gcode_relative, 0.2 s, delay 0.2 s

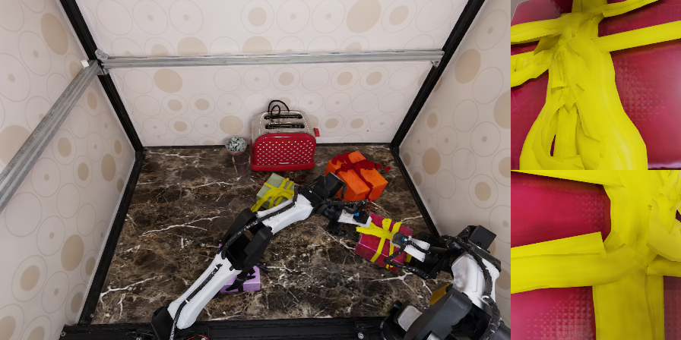R 199 -398 90, 54 16 -83, 77 -50 40, 71. L 281 -269 87, -35 -82 -45, -81 51 -29, 71. Camera -121 77 877, 64 -2 -77, -3 -100 0

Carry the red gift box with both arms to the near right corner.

T1 G91 G1 X-1.3 Y-5.0 Z-9.5 A-1.2 B0.5 C-0.5 S70.4
T2 G91 G1 X6.6 Y3.4 Z-11.3 A0.9 B-0.2 C1.0 S69.6
